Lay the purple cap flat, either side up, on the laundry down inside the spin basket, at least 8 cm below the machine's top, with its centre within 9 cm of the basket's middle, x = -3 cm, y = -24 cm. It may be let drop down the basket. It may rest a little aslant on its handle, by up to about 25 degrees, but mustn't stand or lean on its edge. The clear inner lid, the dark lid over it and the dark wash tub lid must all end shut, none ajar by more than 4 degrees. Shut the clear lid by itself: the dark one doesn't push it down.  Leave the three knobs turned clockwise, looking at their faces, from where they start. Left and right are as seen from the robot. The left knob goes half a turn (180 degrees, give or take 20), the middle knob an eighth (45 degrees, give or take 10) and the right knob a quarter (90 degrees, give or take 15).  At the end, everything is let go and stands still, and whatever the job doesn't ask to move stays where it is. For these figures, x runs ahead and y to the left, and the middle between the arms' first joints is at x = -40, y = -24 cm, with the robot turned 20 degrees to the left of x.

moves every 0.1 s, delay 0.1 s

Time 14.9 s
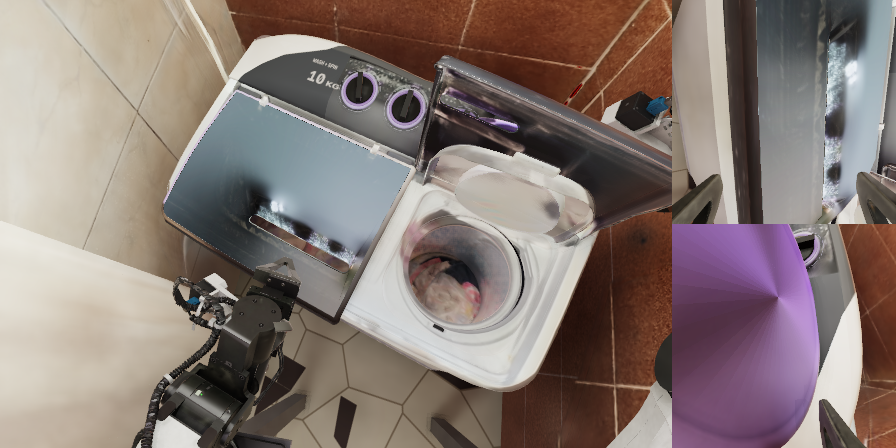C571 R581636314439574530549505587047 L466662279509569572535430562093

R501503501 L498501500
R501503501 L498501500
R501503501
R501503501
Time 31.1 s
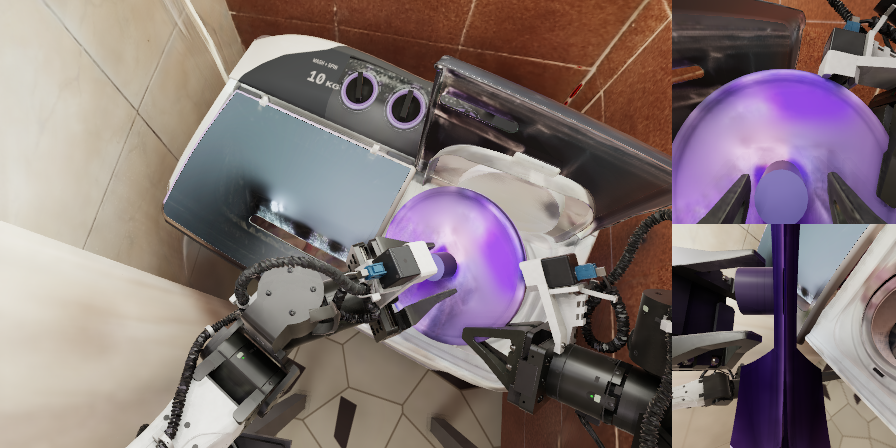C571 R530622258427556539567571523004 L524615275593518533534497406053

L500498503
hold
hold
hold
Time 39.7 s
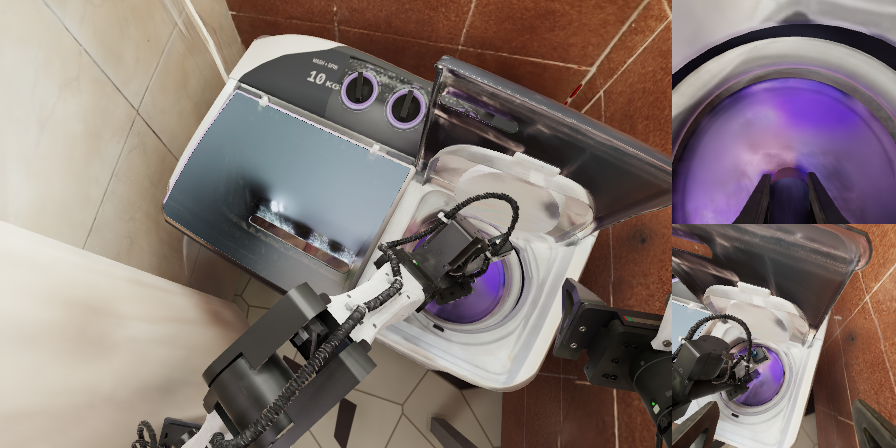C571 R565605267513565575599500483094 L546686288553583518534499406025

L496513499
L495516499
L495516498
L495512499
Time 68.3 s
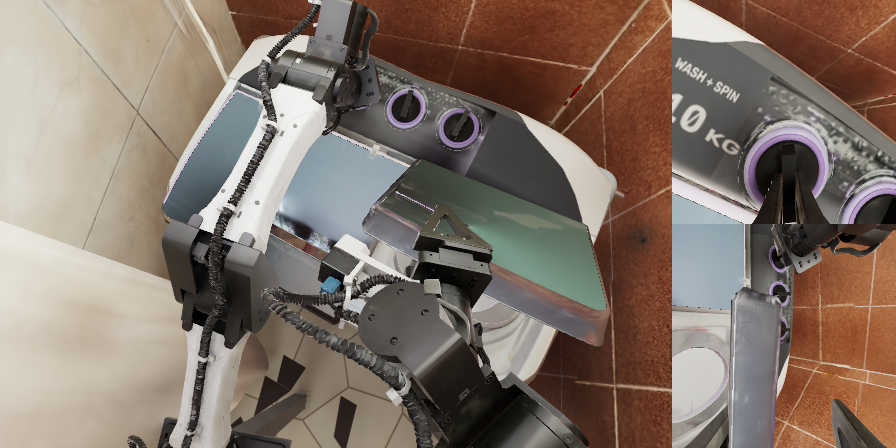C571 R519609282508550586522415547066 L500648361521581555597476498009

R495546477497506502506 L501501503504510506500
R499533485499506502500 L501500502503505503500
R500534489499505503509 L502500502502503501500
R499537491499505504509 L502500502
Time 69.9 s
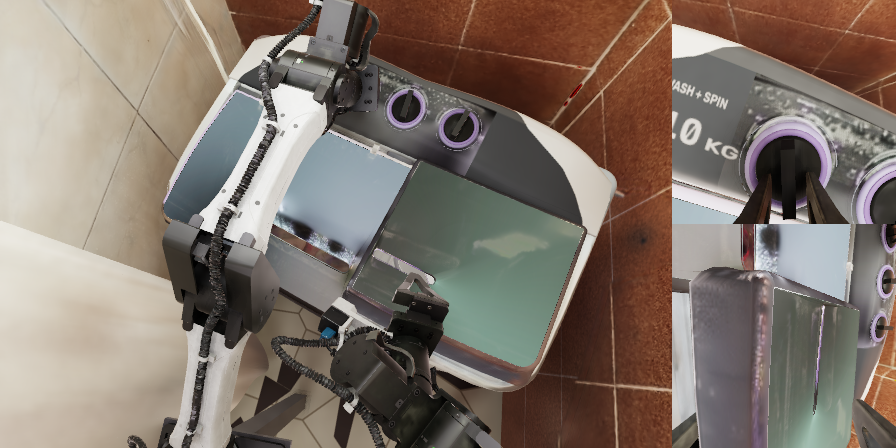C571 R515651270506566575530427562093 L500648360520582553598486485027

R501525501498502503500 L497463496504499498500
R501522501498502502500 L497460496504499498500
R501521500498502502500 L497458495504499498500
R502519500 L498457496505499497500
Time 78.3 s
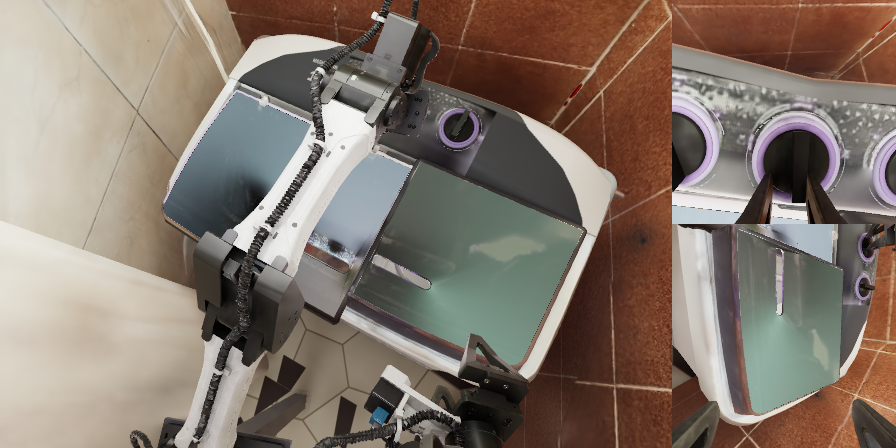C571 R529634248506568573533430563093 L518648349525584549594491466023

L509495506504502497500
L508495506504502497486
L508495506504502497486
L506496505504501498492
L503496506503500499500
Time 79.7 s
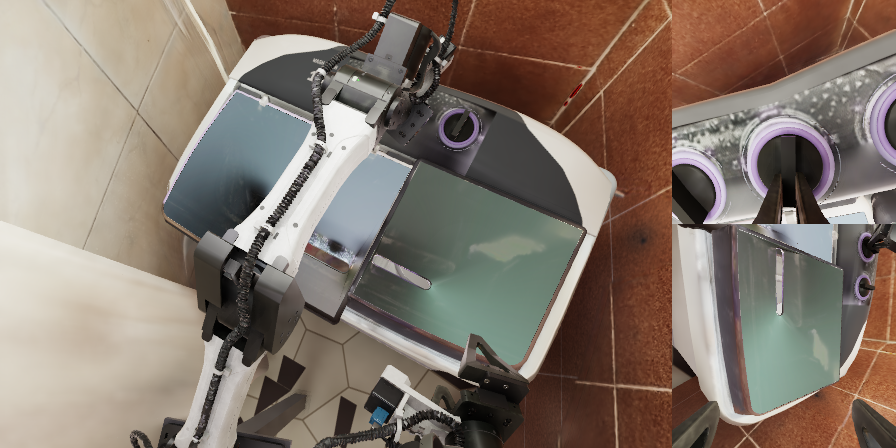C571 R529634248506568573533430563093 L519647349527583549567521428010

L503498503511523514500
L504498503507513507500
L504498503504507503500
L504498502503505502500
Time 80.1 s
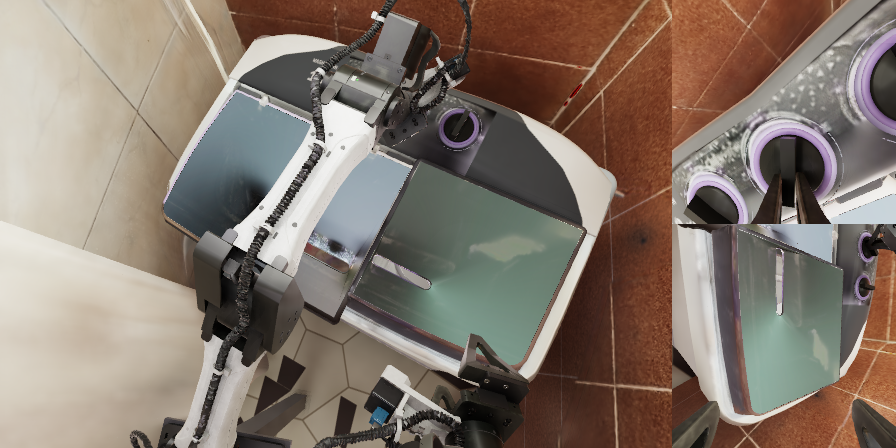C571 R529634248506568573533430563093 L519647350527582550545535418010

L504498502503503501500
L504498502503503501500
L504498502503502500500
L502486499502502500511
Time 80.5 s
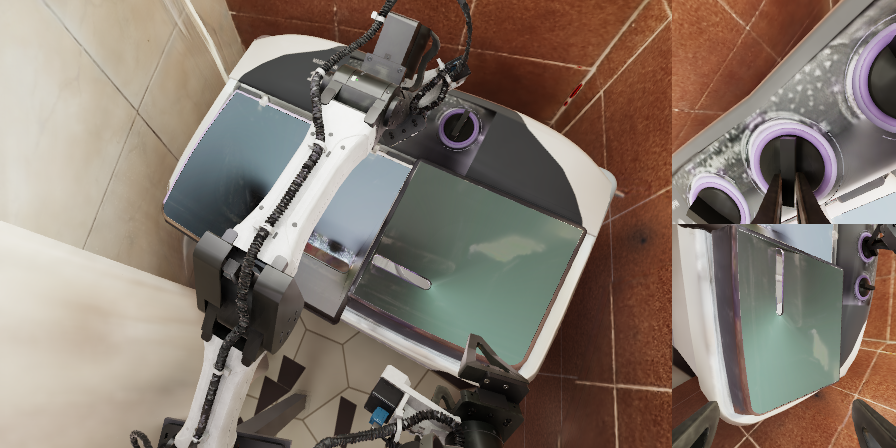C571 R529634248506568573533430563093 L519647350527582550543536417010

L500474495502502500511
L498466492502502500517
L496459487501501500510
L495460486500501500511
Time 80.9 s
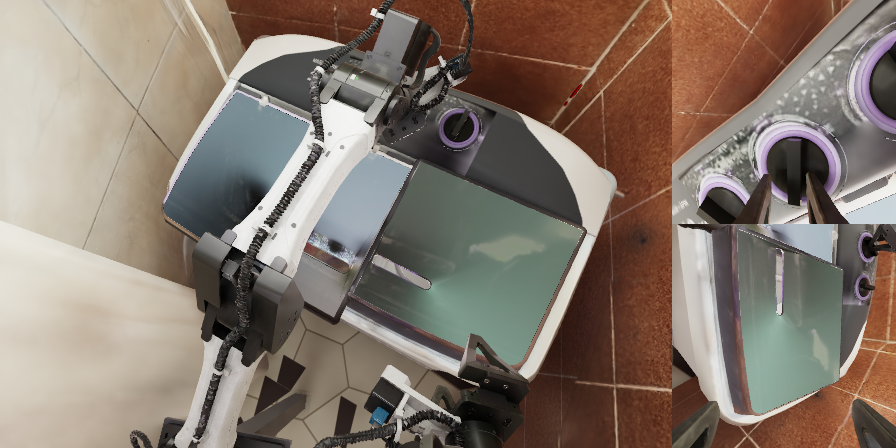C571 R529634248506568573533430563093 L519645350528581551542538417027

L495462485500501500506
L496465487
L496469487
L497468488
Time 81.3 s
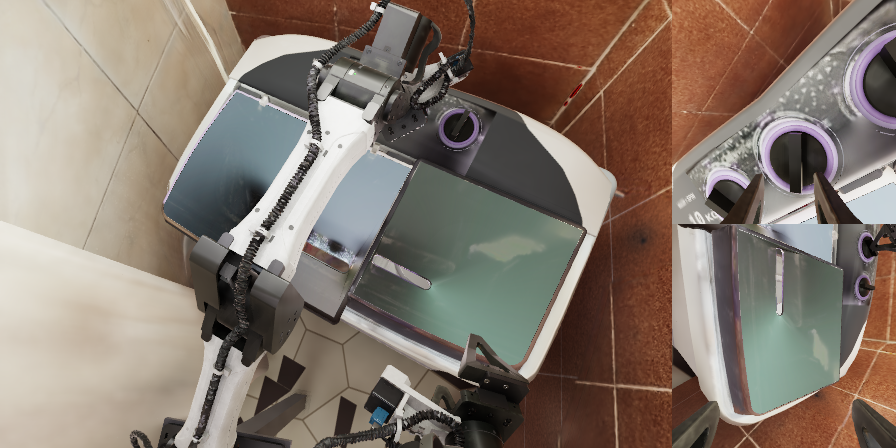C571 R529634248506568573533430563093 L518643349527582550541537417035

L497467489
L497467489
L497467489
L498468490
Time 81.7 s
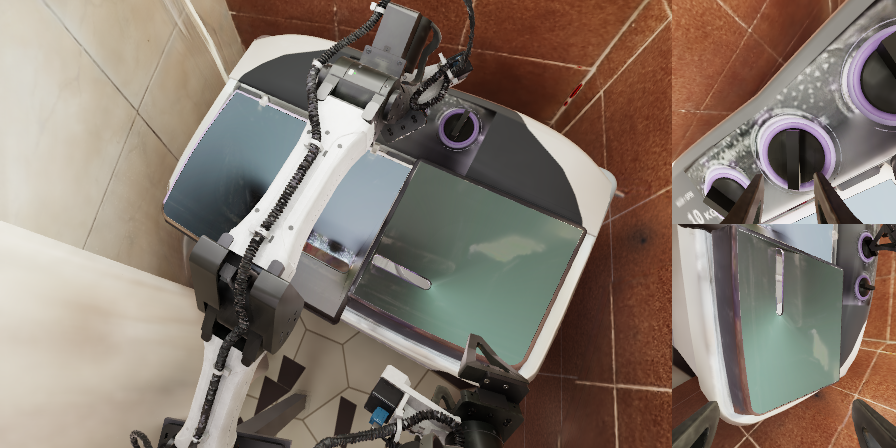C571 R529634248506568573533430563093 L518643349527583549541537417035

L499471493
L499481496
L499496498
L500509498
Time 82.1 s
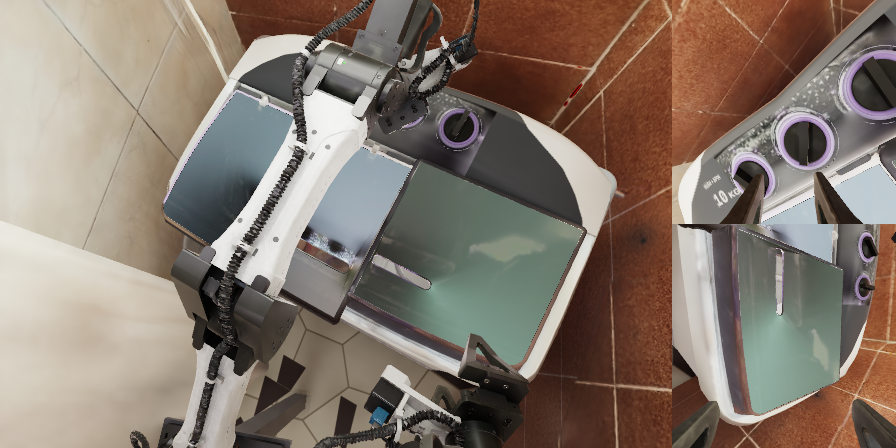C571 R529634248506568573533430563093 L517633347529580553542539418035

L500513499
L501511501
L501511501
L501511501
L501510501
L501510501
L501510501
L501510501
L501509501
L501509501
L501508501
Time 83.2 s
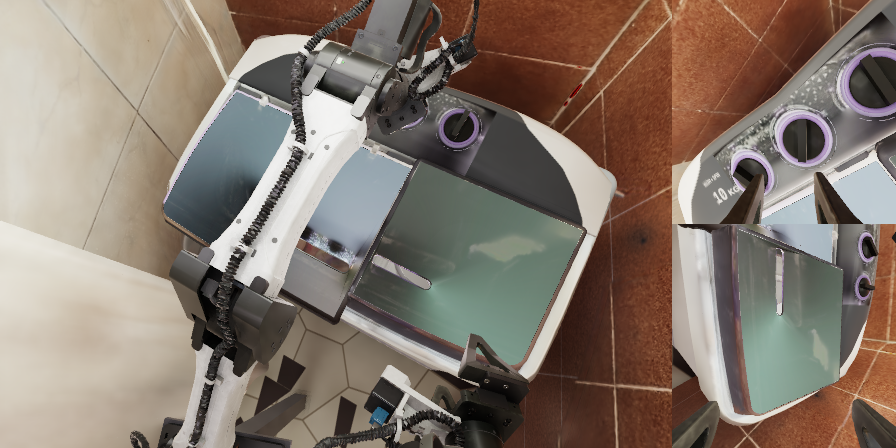C571 R529634248506568573533430563093 L517633347528581552542538418035

L501505500
hold
hold
L500498501
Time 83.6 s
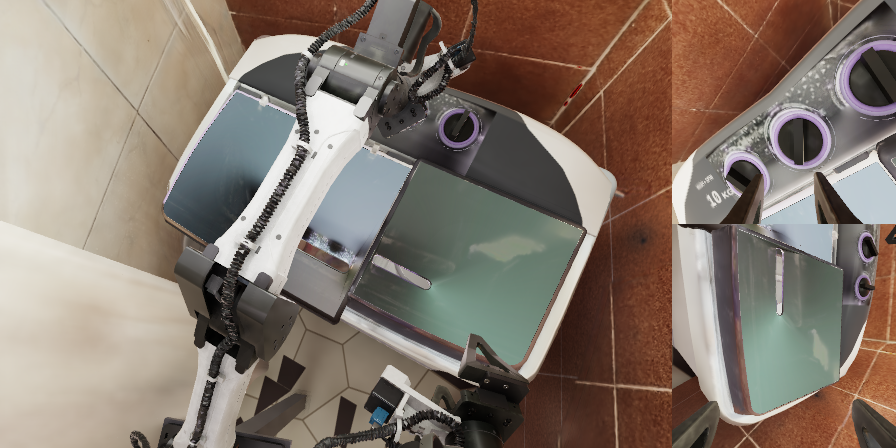C571 R529634248506568573533430563093 L517636347527582551541537417035

L501497501
L501497501
L508497497498495495500
L515498494496489490500
L521498490493484486500
L527499488492482484500
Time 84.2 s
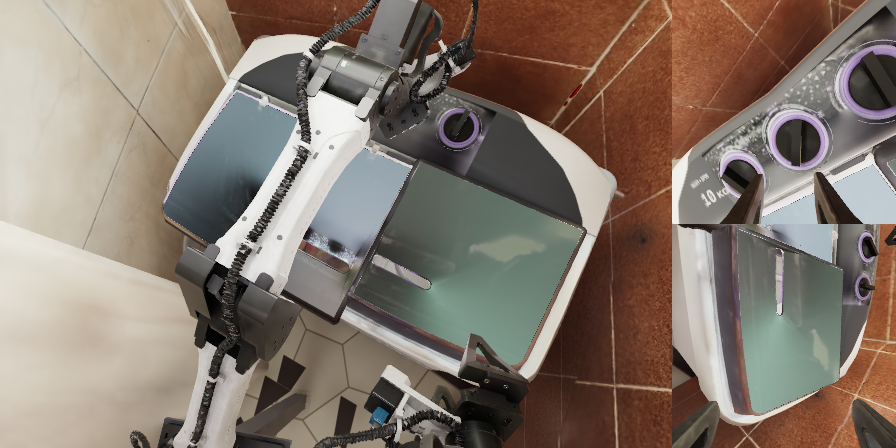C571 R529634248506568573533430563093 L518636346528582550546534418035

L528499487491480482500
L526500489491479482500
L524501490491478481500
L524500490491478481500
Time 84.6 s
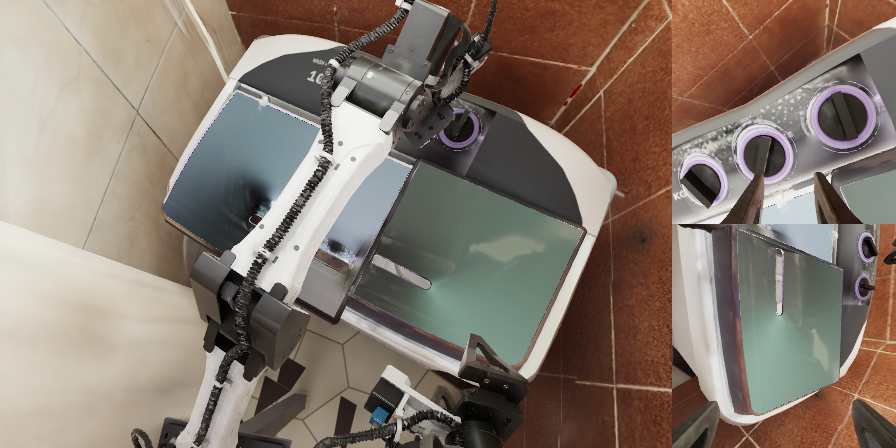C571 R529634248506568573533430563093 L526636342531582549563521425035

L523498491492479482500
L522489493494481483500
L519487495496484485500
L513489497497488489500
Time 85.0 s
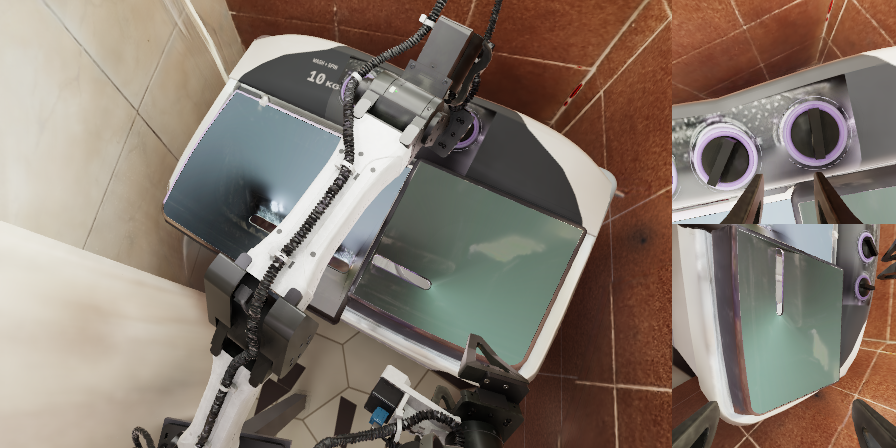C571 R529634248506568573533430563093 L532639339533582547577505437035

L511490499498489490500
L510490499498490491500
L512490498498490491500
L513491497499491491500
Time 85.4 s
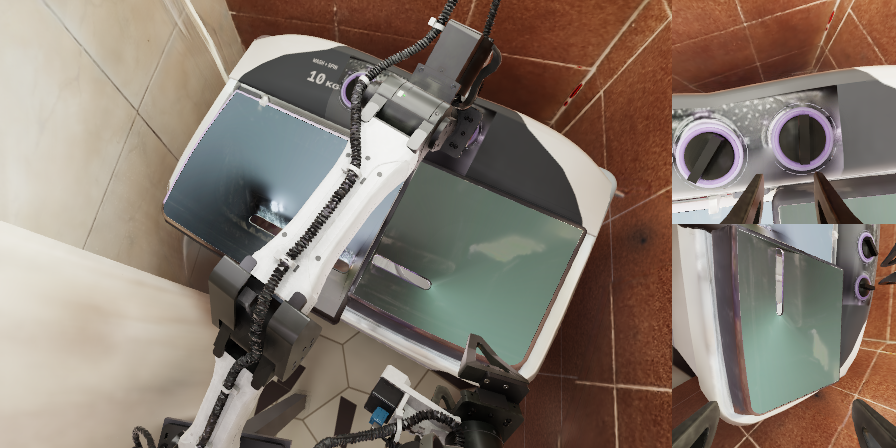C571 R529634248506568573533430563093 L535639338534581547583497444035

L514491497499491491500
L511492498499492492500
L507491500500494494500
L504491501501495496500
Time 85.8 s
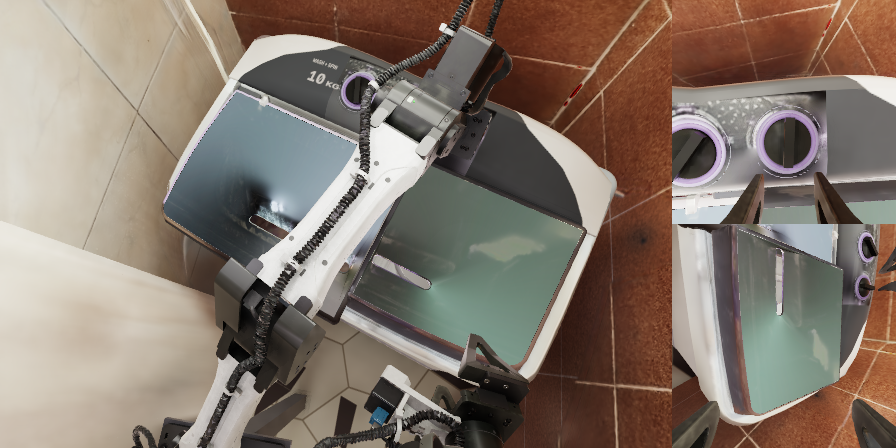C571 R529634248506568573533430563093 L538639336536580547586491449035

L502491501501497497500
L502492501502497497500
L502492501502498497500
L502491501502498498500
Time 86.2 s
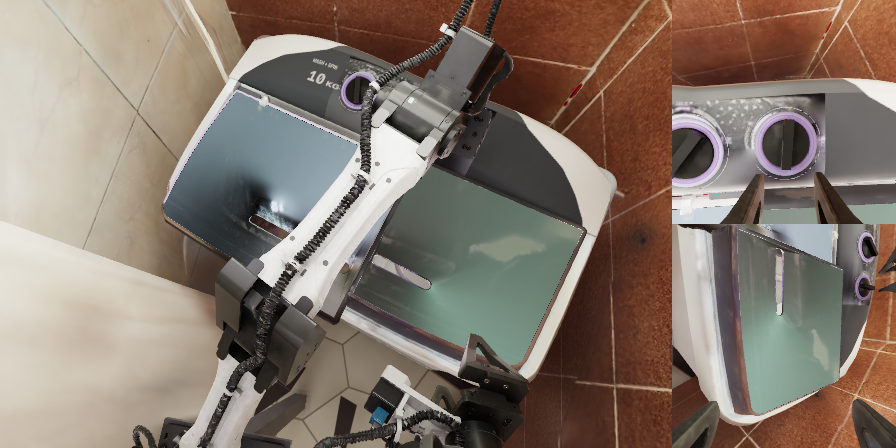C571 R529634248506568573533430563093 L538640336536580548587490451035

L502485501503499498500
L502484501503499498500
L501484502503500498500
L500485502503500498500
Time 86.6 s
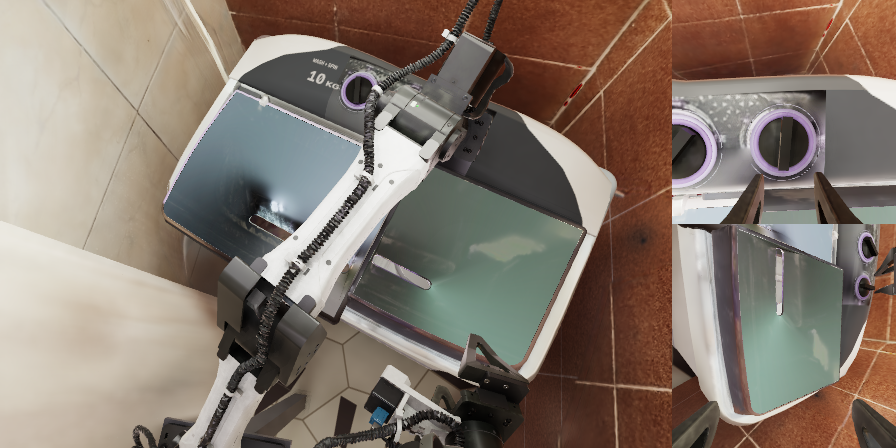C571 R529634248506568573533430563093 L539641336536581547587489452035

L500485502503500498500
L499487502
L499489502
L499492502
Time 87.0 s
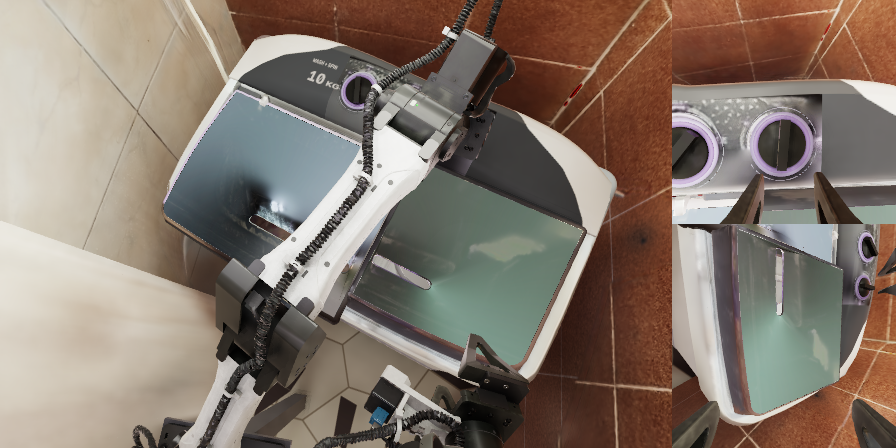C571 R529634248506568573533430563093 L539639336537579548587488452035

L499496501
hold
L498502500
L499503500
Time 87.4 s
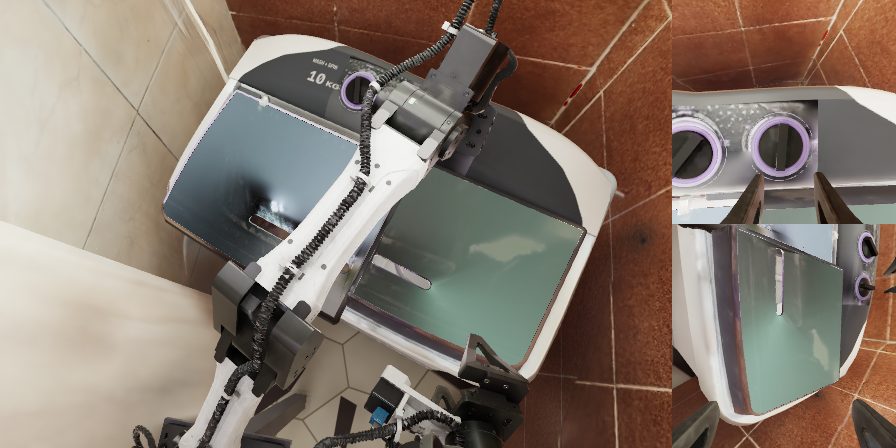C571 R529634248506568573533430563093 L539636336538578549587488452035

L499503500
L499503500
L499503500
L500503499
L500503499
L500503499
L499503500
L502511503500502502500
L504518506501503503500
L505522508501504504500
L505525508501504504500
L505529508500504505500
L506534508499504505500
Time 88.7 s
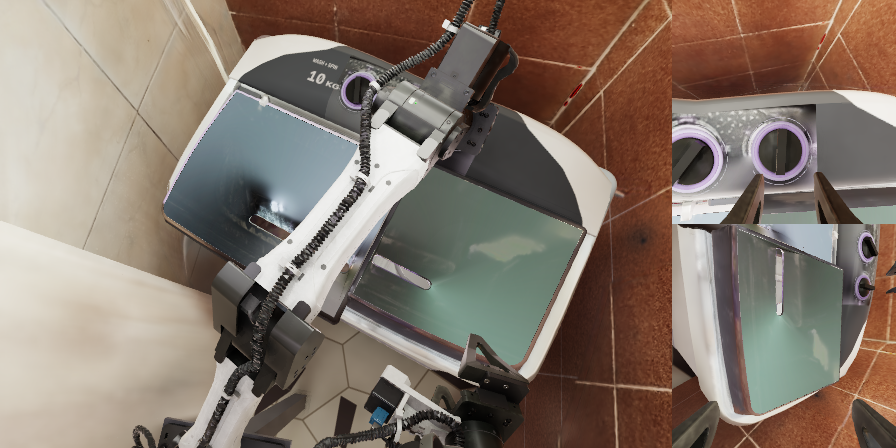C571 R529634248506568573533430563093 L540635337539577551586490450035

L505537508498503505500
L505539508498503505500
L504538507498502504500
L504536508498502504500
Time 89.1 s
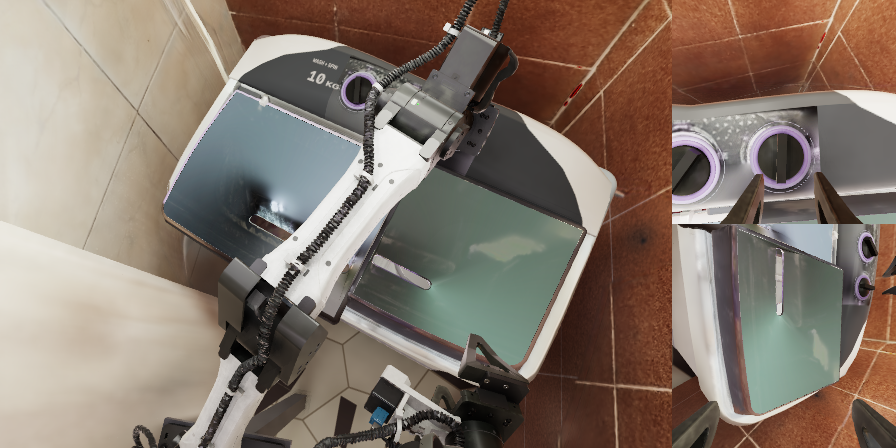C571 R529634248506568573533430563093 L541638338539577551585491448035

L504537507497501504500
L503539505497501504500
L502536505497501504500
L501533504497501504488
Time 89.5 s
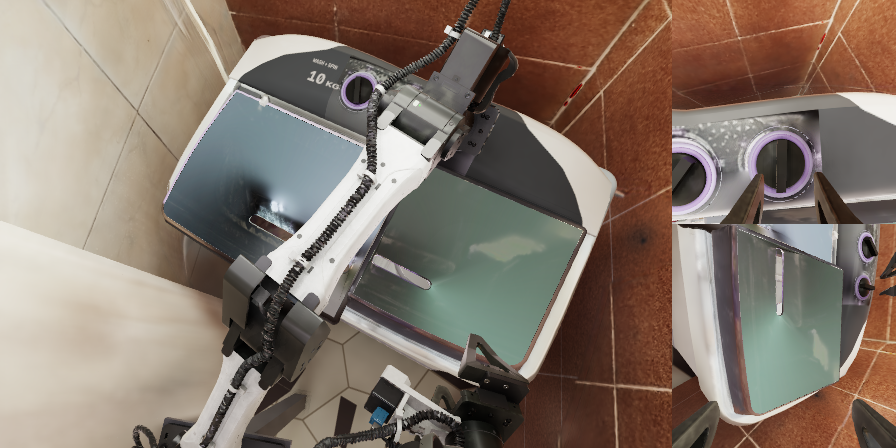C571 R529634248506568573533430563093 L541639339540576552585492447035

L500534502496501505488
L500534502496501505492
L500534502496501505500
L500531502496501504500
